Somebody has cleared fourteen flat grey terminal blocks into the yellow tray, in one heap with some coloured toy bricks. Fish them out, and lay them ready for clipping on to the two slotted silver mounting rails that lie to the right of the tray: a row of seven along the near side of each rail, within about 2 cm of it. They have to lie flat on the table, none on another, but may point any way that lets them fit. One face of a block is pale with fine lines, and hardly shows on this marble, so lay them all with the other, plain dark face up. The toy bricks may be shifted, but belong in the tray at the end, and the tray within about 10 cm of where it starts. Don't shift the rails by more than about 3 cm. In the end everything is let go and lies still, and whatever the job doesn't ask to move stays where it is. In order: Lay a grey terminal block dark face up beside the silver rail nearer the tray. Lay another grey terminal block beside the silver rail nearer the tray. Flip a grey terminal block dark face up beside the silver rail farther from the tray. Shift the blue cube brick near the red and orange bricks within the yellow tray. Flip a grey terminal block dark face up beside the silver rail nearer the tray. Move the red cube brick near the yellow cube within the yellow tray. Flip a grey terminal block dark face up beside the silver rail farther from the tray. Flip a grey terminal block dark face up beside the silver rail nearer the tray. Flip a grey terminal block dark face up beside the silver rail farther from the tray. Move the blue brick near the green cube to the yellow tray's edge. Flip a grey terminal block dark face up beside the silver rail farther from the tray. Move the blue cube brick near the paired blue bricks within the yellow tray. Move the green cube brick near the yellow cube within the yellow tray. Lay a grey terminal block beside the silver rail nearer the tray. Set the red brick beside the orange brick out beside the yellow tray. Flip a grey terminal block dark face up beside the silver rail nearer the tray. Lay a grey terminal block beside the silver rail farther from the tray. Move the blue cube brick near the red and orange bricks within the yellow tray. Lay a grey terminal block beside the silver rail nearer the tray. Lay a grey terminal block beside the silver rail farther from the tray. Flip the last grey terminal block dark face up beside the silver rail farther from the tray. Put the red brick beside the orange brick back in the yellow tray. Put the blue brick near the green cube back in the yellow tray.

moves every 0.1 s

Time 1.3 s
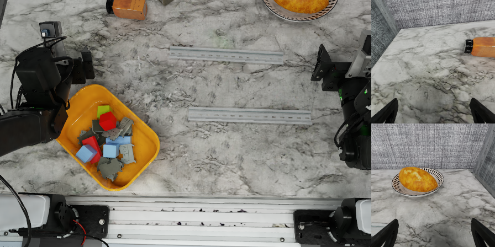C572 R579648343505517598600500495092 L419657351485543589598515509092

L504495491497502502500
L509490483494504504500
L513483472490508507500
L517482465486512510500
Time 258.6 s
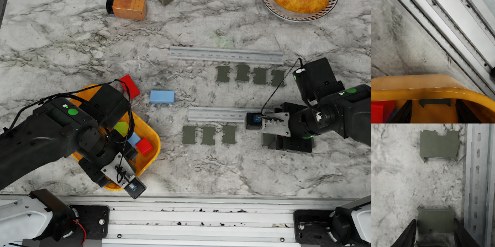C572 R541674298460592502506500600046 L455672279518597482430500429055

L501506499
L502506499
L502506499
L501505498
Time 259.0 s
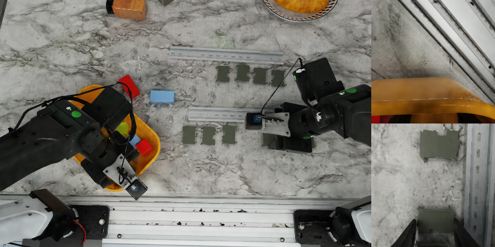C572 R541674298460592502506500600046 L455674279518597483430500429055

L500503498
L500501498
hold
hold
hold
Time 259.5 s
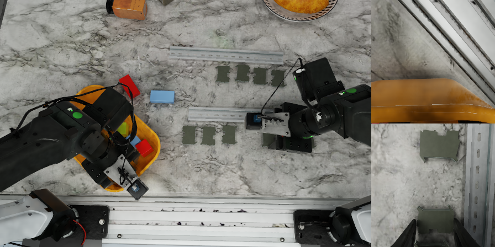C572 R541674298460592502506500600046 L455674279518597483430500429055

R500500500500500500514 L500501499499500500481
R500500500500500500508 L500500499499501500481
L500500499499500500489
L500500499499500500491
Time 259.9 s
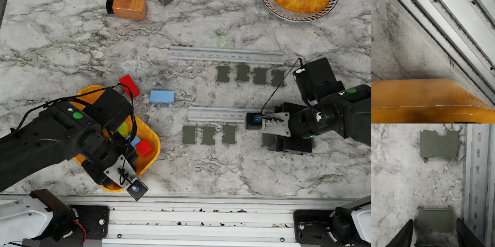C572 R541674298460592502506500600054 L455675279518597483430500429047

L500500499499500500491
L500500499499500500491
hold
R502493500
R503486500
R504481501
R504478503
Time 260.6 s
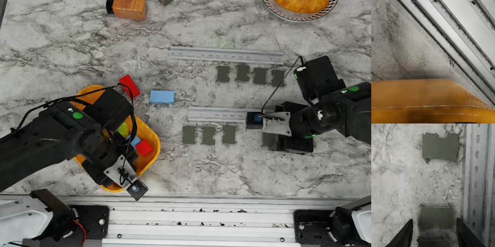C572 R541672298461592501506501600054 L455675279518597483430500429047

R504479502
R505483500
R505485499
R505485500
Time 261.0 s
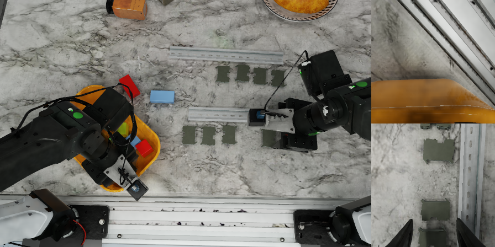C572 R541668298461592501506501600054 L455675279518597483430500429047

R504485501
R503485502
R503488501
R503491501
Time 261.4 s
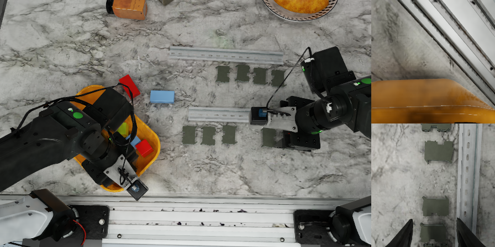C572 R542666297461592501505501600054 L455675279518597483430500429047

R502493501
R502493502
R502493503
R501494503
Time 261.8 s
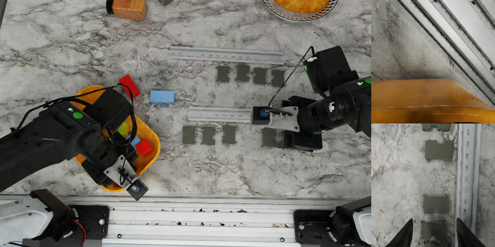C572 R543665298461592502506501600054 L455675279518597483430500429047

R500496502
R499498500
hold
hold
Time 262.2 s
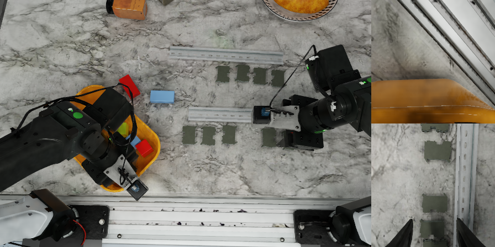C572 R543664298461592502505500600054 L455675279518597483430500429047

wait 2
R501494504 L500491503
R502489507 L500482507
R501485516 L503470515500497499490
R499486520 L507462524501494498490
